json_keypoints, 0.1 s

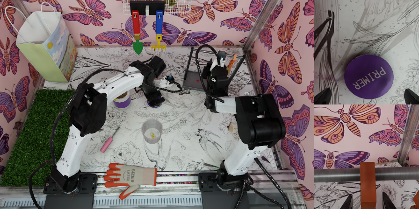R 491 -306 174, 96 -24 -13, -25 -97 0, 36. L 377 -26 53, 12 -19 -97, -90 -44 -2, 92. Camera -93 -21 849, 47 -2 -88, -2 -100 2
{"right": {"points": [375.3, -276.6, 189.1, 497.6, -278.6, 173.7, 483.8, -333.0, 173.9]}, "left": {"points": [363.1, -3.1, 169.9, 326.9, -50.6, 51.6, 427.8, -1.2, 54.3]}}

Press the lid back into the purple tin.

{"right": {"points": [375.5, -276.6, 191.3, 497.8, -278.4, 176.6, 483.9, -333.3, 176.5]}, "left": {"points": [364.5, -2.3, 153.3, 325.7, -50.0, 35.8, 428.3, -3.1, 37.0]}}
